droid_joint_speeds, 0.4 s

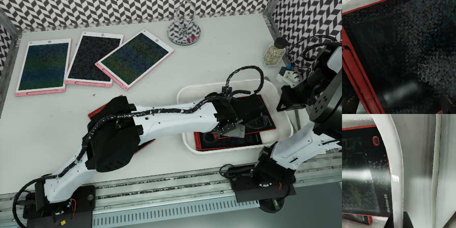R joints -39 90 57 -63 -11 -39, 198 -420 62, 2 22 -97, -1 -97 -22, 7. L joints -77 138 116 -49 -17 -57, 171 -214 43, 34 -24 -91, -32 -94 13, 87. Camera -109 -5 704, 46 -6 -89, -13 -99 0

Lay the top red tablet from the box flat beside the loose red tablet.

[0.00, 0.00, 0.00, 0.00, 0.00, 0.01, 1.00, -0.12, -0.02, -0.16, 0.19, -0.42, -0.11, 0.04]
